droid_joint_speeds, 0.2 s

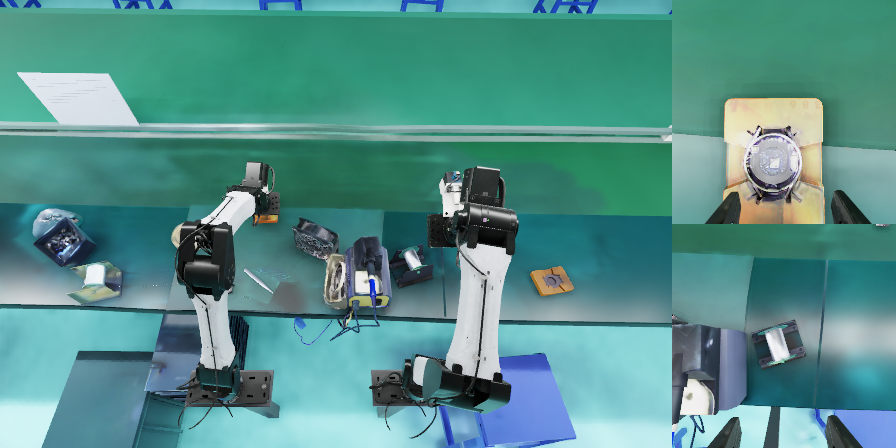R joints -12 75 96 -83 -6 -11, 271 -269 307, 48 1 -88, 1 -100 -1, 51. L joints -6 123 91 -28 -4 -8, 520 183 54, 50 1 -87, 4 -100 1, 54. Camera -130 -38 976, 53 0 -85, 0 -100 0

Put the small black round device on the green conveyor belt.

[0.00, 0.00, 0.00, 0.00, 0.00, 0.00, 0.47, 0.00, -0.01, -0.01, 0.00, 0.00, 0.00, 0.42]
